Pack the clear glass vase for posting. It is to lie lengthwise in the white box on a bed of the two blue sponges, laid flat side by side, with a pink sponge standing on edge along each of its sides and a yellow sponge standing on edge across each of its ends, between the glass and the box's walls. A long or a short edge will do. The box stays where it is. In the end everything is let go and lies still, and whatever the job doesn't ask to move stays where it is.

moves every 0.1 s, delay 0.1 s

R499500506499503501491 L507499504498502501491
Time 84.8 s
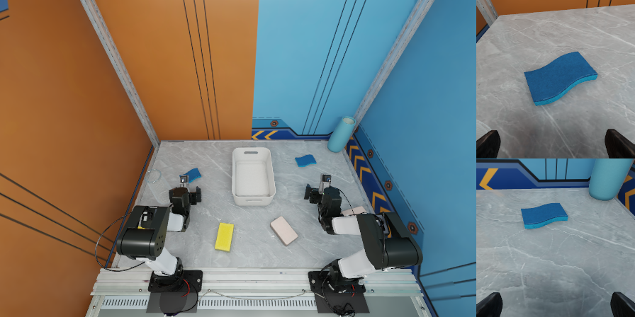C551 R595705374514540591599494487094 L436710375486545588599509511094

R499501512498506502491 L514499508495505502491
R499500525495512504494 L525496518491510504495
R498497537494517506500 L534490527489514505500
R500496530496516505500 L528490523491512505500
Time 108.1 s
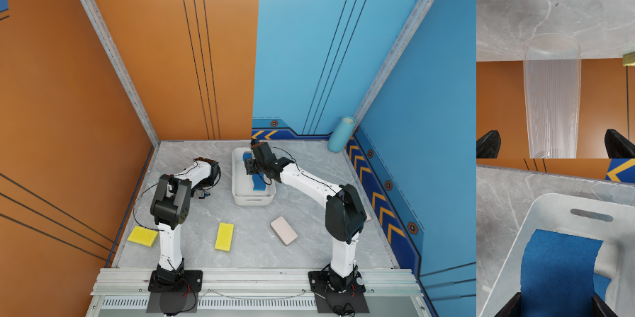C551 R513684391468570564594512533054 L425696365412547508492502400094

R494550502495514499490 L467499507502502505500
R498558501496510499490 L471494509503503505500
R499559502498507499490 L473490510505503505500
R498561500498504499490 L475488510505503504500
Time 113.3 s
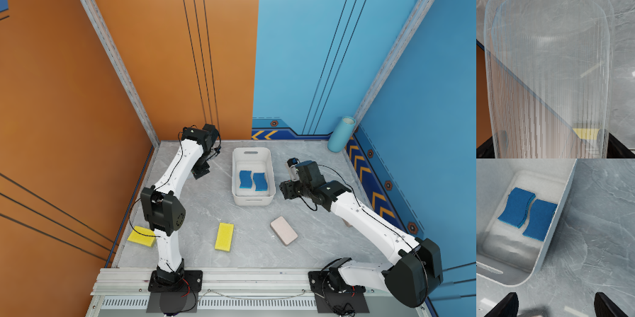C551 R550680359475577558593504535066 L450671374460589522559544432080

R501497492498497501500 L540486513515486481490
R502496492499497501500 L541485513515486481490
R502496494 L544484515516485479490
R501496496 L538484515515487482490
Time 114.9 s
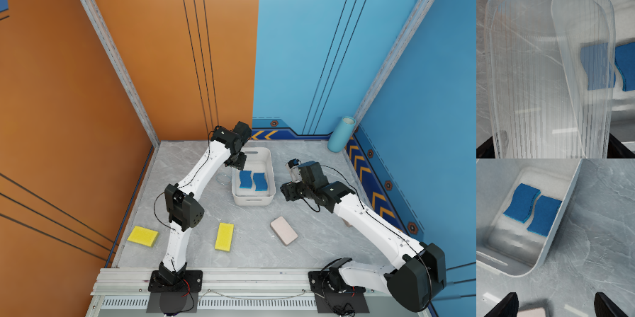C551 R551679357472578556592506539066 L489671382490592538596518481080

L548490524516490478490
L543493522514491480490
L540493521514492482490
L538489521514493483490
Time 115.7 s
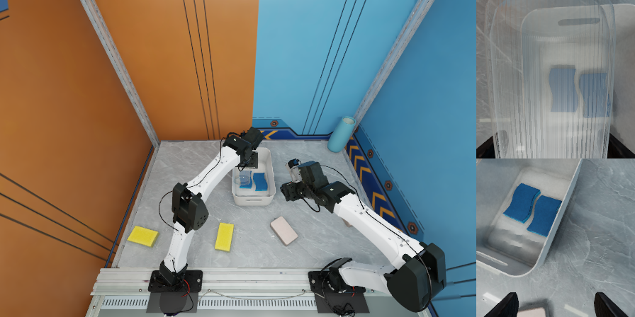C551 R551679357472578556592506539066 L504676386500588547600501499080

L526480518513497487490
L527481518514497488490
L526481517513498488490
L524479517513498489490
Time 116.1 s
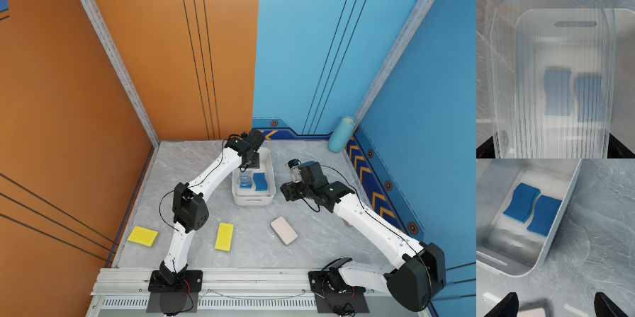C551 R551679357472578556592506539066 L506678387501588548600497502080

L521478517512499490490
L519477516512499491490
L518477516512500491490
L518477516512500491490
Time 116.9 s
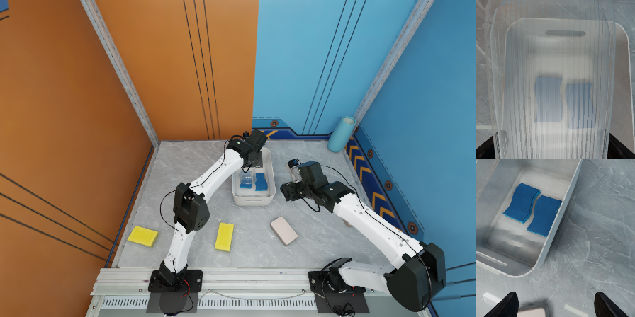C551 R551679357472578556592506539066 L510677389505585553600492503080

L505484508506500496490
L503486507505499497490
L502491505503500498490
L501493502
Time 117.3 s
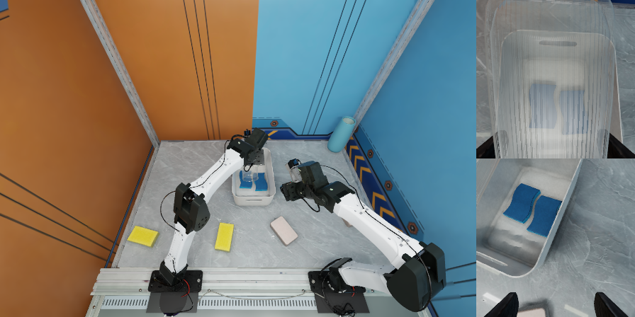C551 R551679357472578556592506539066 L512674390507582556599490503080

L500496501
hold
hold
hold
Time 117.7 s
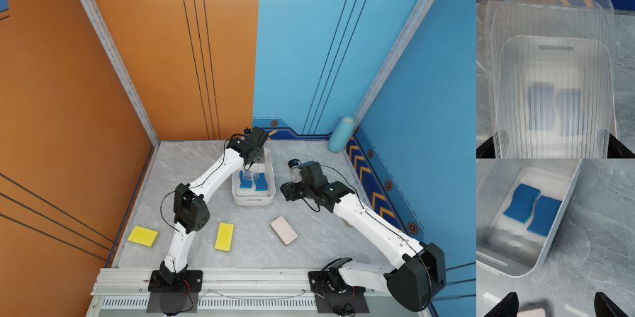C551 R551679357472578556592506539066 L512672391508581558599488503080

L504503499499500498490
L510506499499500497490
L515515500497500496490
L521525500496501496490
L519538499494501499490
L516547498492502501490
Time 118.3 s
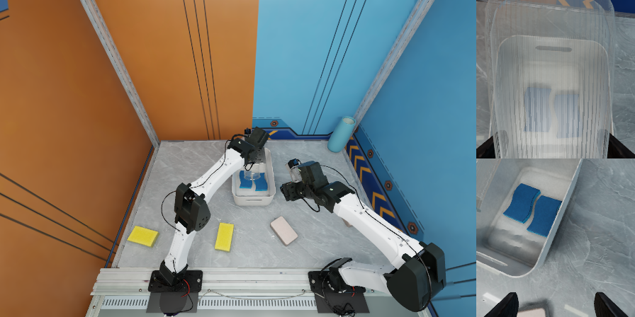C551 R551679357472578556592506539066 L514674392509581558599486504080

L511552497491502503490
L506556496490502504490
L504556495490502505490
L503555494490502505490
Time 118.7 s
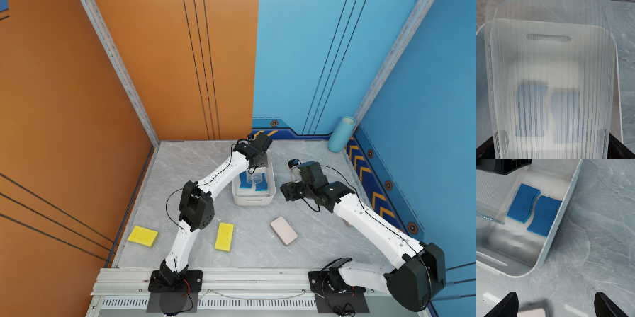C551 R551679357472578556592506539066 L517684392508583555599488504080

L502552494491502505490
L502549493491502505490
L501546492492501505490
L501544492492501505490
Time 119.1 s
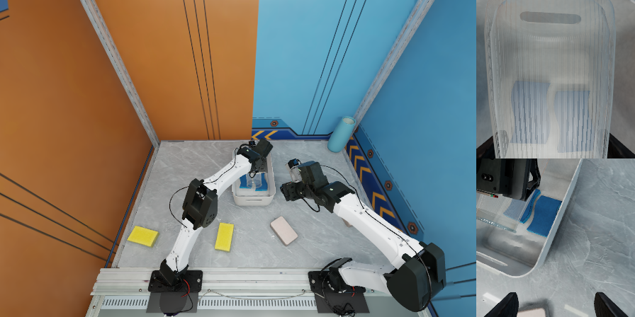C551 R551679357472578556592506539066 L517693393505586551600492504080

L500541491492501505490
L499539490492502505490
L499536490492502505490
L498534489492502505490
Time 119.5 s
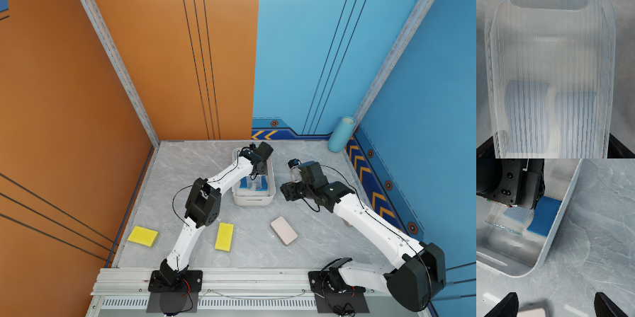C551 R551679357472578556592506539066 L518700393503587549600494504080

L498531489492502505490
L498529489493502504490
L498525489493502504490
L498522489494501504490
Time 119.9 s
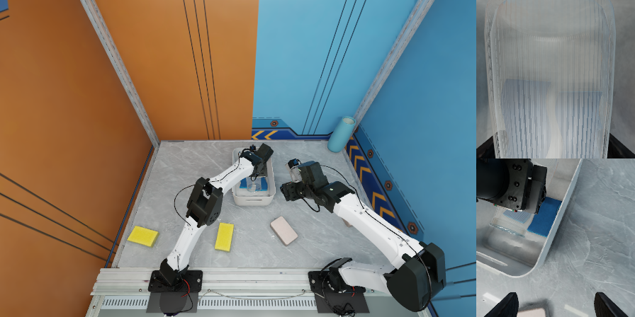C551 R551679357472578556592506539066 L518704393502588548600495504080

L497522488494501504490
L497522488493501504490
L497522488493502504490
L497523488493502504490
L497521488494501504490
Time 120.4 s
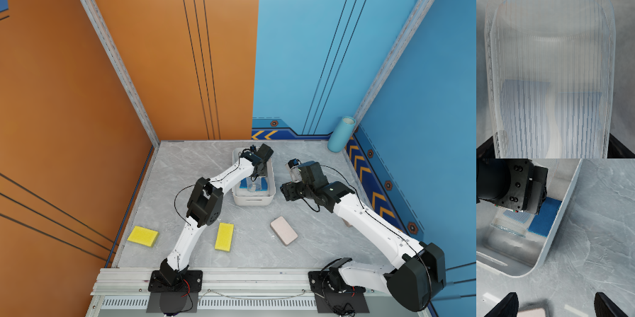C551 R551679357472578556592506539066 L518705393502588547600495504080

L497517490495501503490
L498510493496501502516
L498503496498501500516
L498501497498500500513
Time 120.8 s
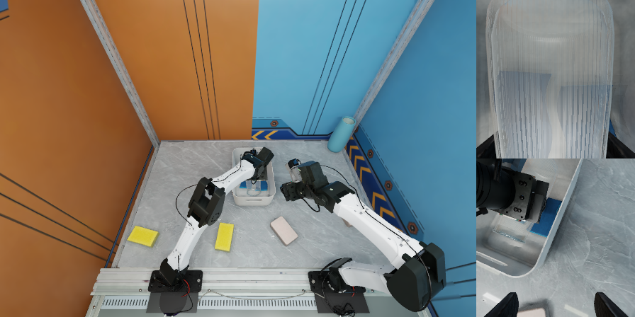C551 R551679357472578556592506539066 L517709391500590544600498503082

L497502495
L496498494
L496493495498500500500
L497480496500500498500
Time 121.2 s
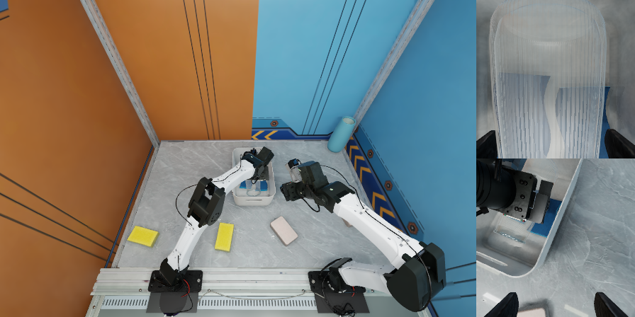C551 R551679357472578556592506539066 L518709392501589545600497503094

L498467497503500496500
L499449498505500494500
L499437498507500492500
L499432498507499491500
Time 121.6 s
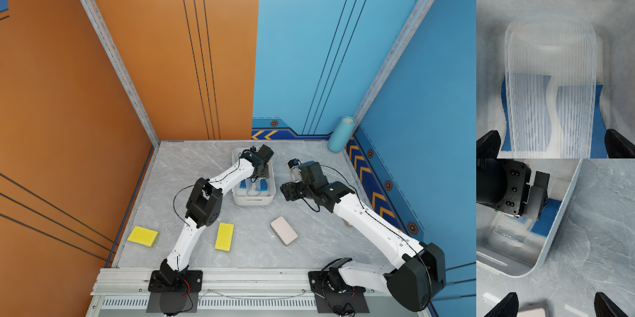C551 R551679357472578556592506539066 L518702391503588547600495503094

L499431498507498491500
L491443494504494492500
L482456488500489493500
L469476479496485495500
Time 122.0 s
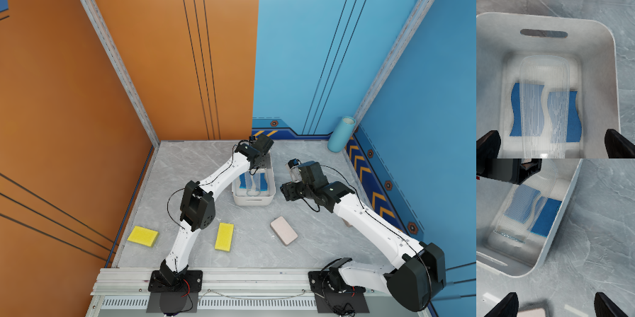C551 R551679357472578556592506539066 L518683391509583554599486504094

L461487475494482496500
L459495475494482497500
L455502477494482498500
L454506478494482499500
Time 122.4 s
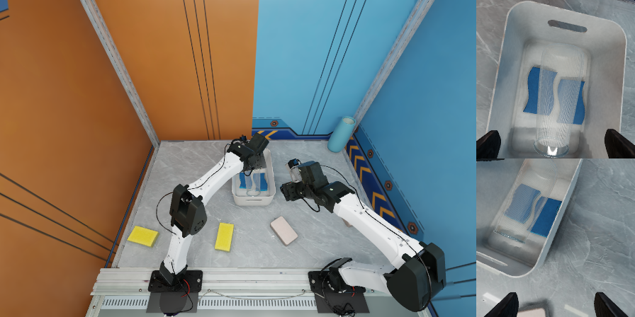C551 R551679357472578556592506539066 L510678384506585552597482518094

L453509477494483499500
L454507478495484499500
L453507477496484499500
L455507478496485499500
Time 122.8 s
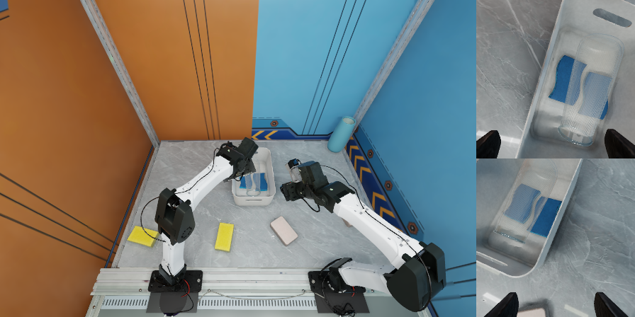C551 R551679357472578556592506539066 L498680377500588547594483531094

L456509478496485499500
L457510478497485498500
L457511478496486499500
L458511477496486498500
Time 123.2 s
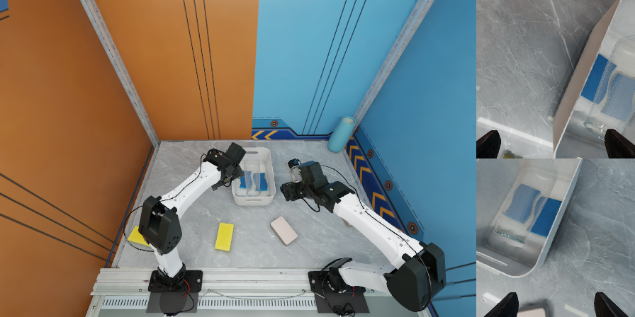C551 R551679357472578556592506539066 L483682369494590543588484545094

L459511478496487498500
L459513476495487498500
L460514475495487498500
L461515474495487498500
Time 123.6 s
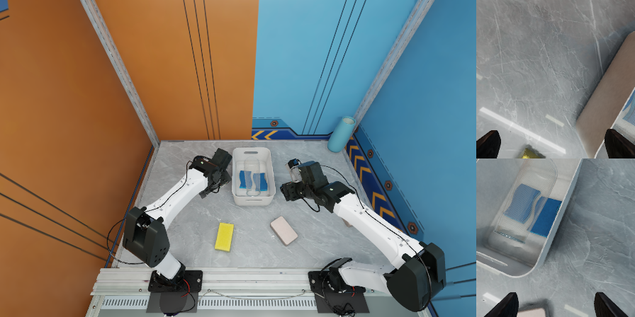C551 R551679357472578556592506539066 L470684362490591540582484556094

L462516473494488498500
L462515473494488498500
L461515474493488498500
L462516473493488498500
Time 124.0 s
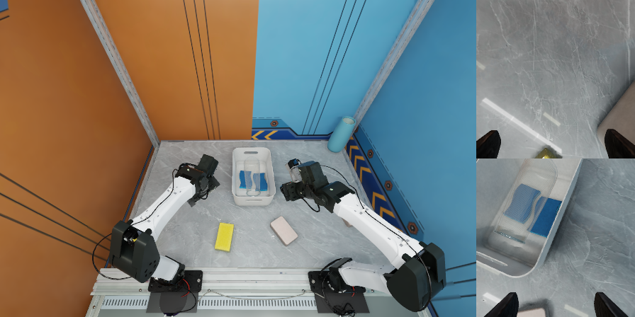C551 R551679357472578556592506539066 L460687356487592537575485564094

L462517471492488498500
L462518469491488498500
L462518468491489498500
L463519467491489498500
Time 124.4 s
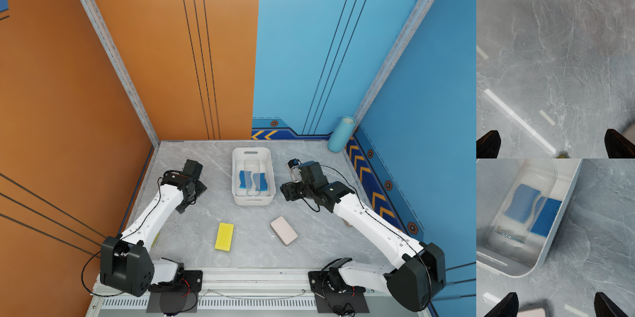C551 R551679357472578556592506539066 L447689349484593533565485574094

L463519466490490498500
L465518467490491498500
L465518467490491498500
L466519467490491498500
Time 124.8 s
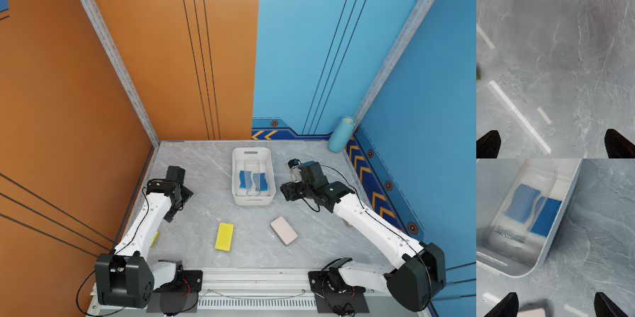C551 R551679357472578556592506539066 L432693341481595526552487584094

L466519466490491497500
L467519467490491497500
L467518467490492496500
L469518468490493496500
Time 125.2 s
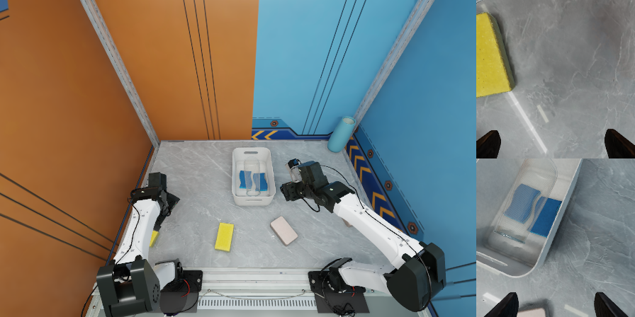C551 R551679357472578556592506539066 L420696333479596519540490591094

L472517469491494496500
L477516473492495496500
L482515477493496496500
L486513482494497496500
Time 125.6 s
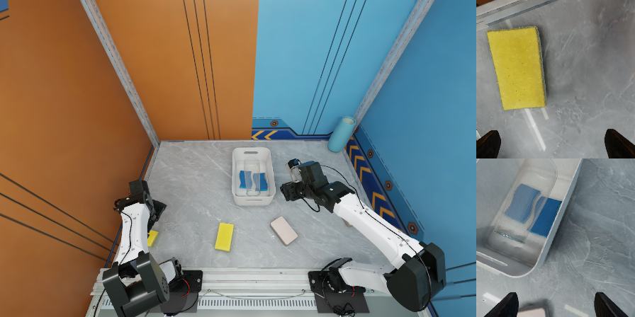C551 R551679357472578556592506539066 L410699326478597512531495595094

L489513485495498496500
L494513488495499495500
L496513489495499495500
L498513490495499495500
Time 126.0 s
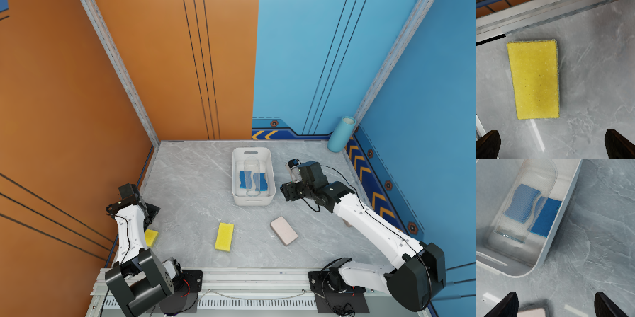C551 R551679357472578556592506539066 L404700322478597510527496596094

L498512489495498495500
L498512489495498495500
L497512489495498495500
L498512489496498495500
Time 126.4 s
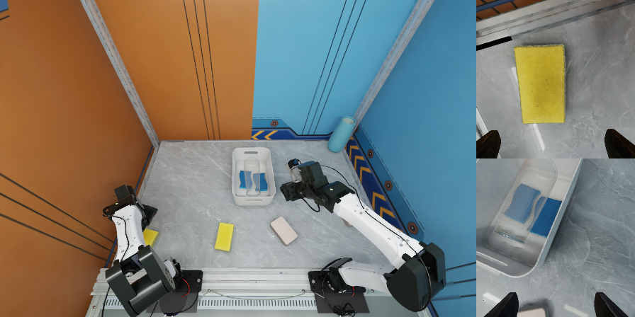C551 R551679357472578556592506539066 L401700320478597508525497597094

L500511491496499496500
L503510493496500496500
L505510494496500496500
L505510494496500495500
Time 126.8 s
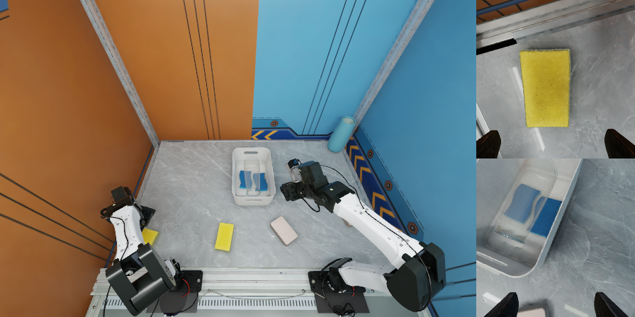C551 R551679357472578556592506539066 L400701320478597508524497597094

L505510494496500495500
L505510494496500495500
L505509494497499496500
L504506495498499497500
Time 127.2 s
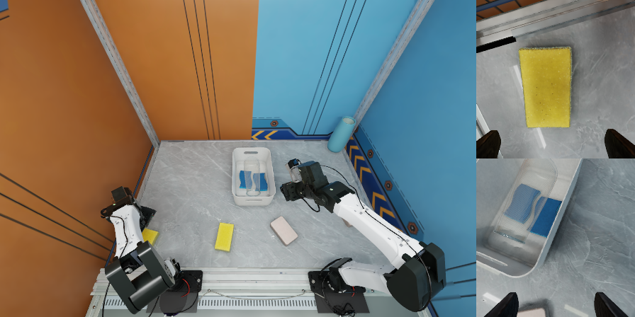C551 R551679357472578556592506539066 L400702319480598506524499597094

L503503496
L501501497
L501500498
hold
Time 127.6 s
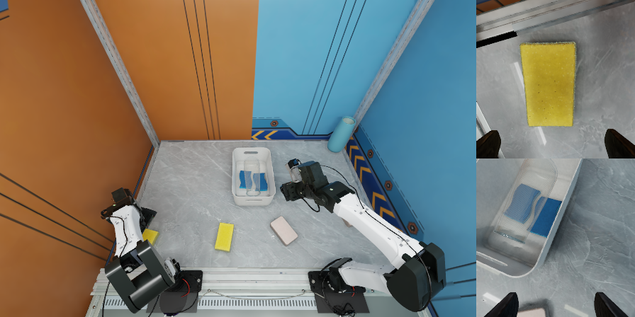C551 R551679357472578556592506539066 L401703318482598505524499597094

hold
hold
hold
hold
R495496499500497501488 L499505500
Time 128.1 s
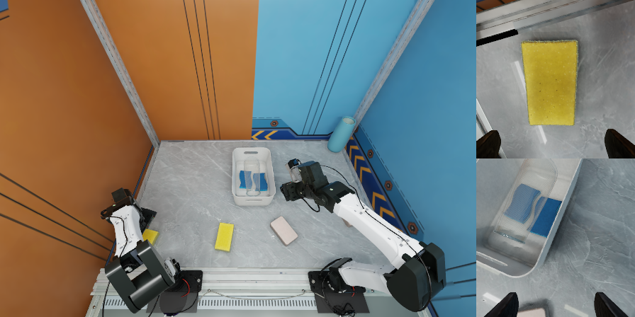C551 R551679357472578556592506539066 L401703318482598505523500597094

R491491498500493502488 L497510500
R482482496501486504493 L495521499
R473472494501479507500 L492529501501499501500
R468463493502474509500 L492532503
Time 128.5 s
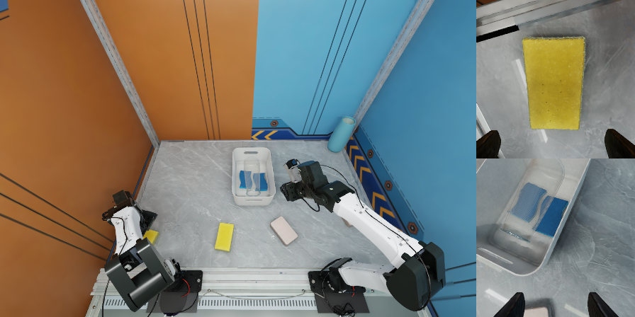C551 R548678357467577554589507544055 L401708316484599503523501597094

R466461491502472509500 L491530506503500503500
R465463487501470509500 L491524508504500504500
R465465484501469509500 L491520509504501504500
R466465483500469509500 L492514509504501504500
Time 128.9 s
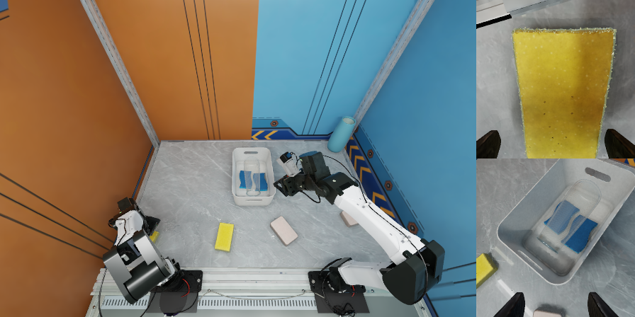C551 R540668356450572548577513562055 L401717315485599501522502598094

R468464482500469509500 L492509508504501503500
R467464481500469510500 L493504507503500503500
R467465480500469510500 L494501506503500502500
R465467480500468510500 L496501504
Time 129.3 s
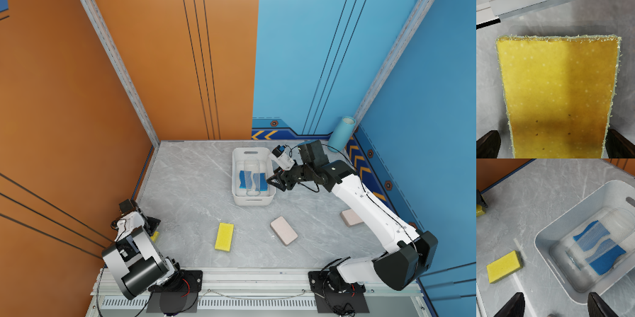C551 R529657355431566530553517583055 L400721316483599503522501598094

R463468481500468510500 L497501503
R458473483500469510500 L498501502
R456477484500470509500 L498501502
R463484483499475507500 L498500502
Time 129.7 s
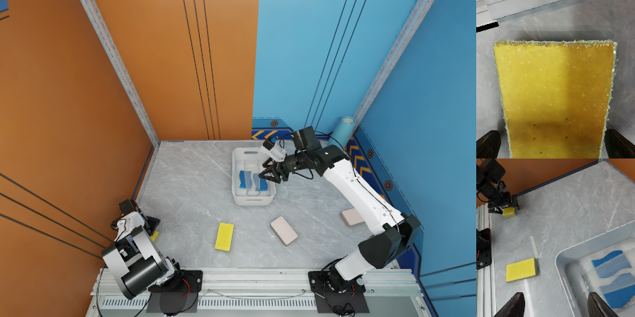C551 R518648356420559513529518594055 L400721317483598504522500598094

R469488485499479506500 L499500501
R475490486498483505500
R482491487498487505500 L500501500500500500460
R488493486497490503500 L500501500500500500460
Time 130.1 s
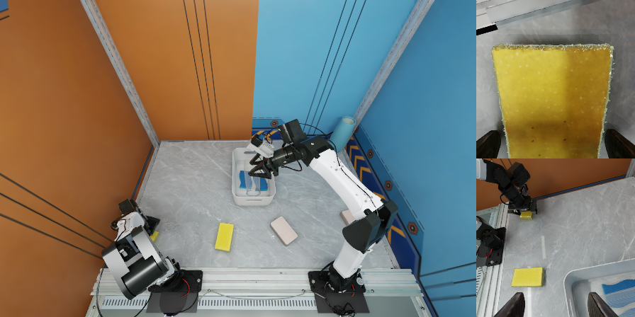C551 R508646356416555500511517598055 L399721317482598505522499598085

R495495484497493502500 L500501500500500500475
R496494486497495502500
R496495486497495502500 L501496500
R497495487497496502500 L501492500
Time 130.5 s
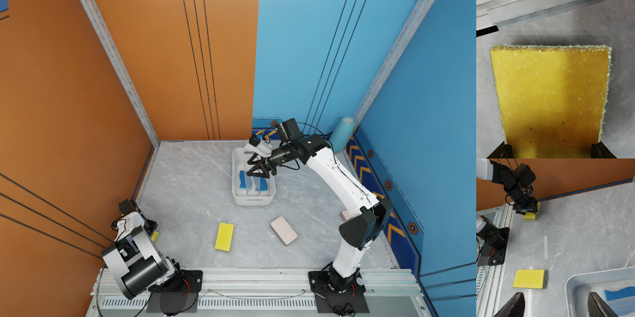C551 R507646356416554497507518598055 L399721317482598505522499598055

R497495489498496501500 L501479501500501501507
R499496492 L502466501501502502500
R500496496 L506458506504507507500
L510457510506511512500
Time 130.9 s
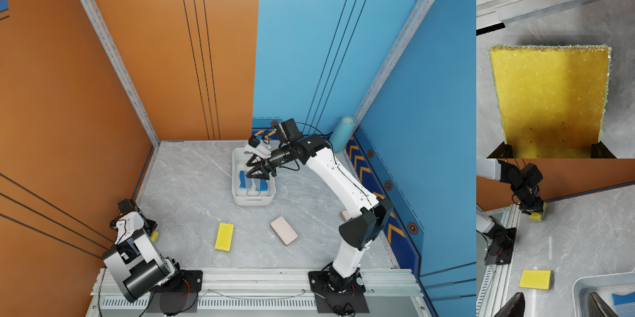C551 R506644353415553492504520598055 L400717317482598505522499597055

L522464512506516515500
L527469513506517517500
L531474513506516517500
L532478511506513517500
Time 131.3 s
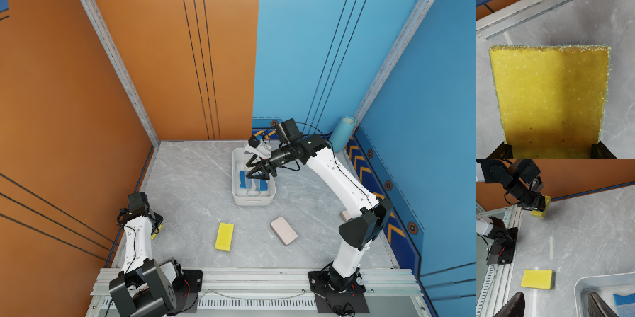C551 R506644352415553492503520598055 L408706323471593520542494590055

L521483506505507513500
L519483506506505513500
L520481508508505514500
L520482508507505513500
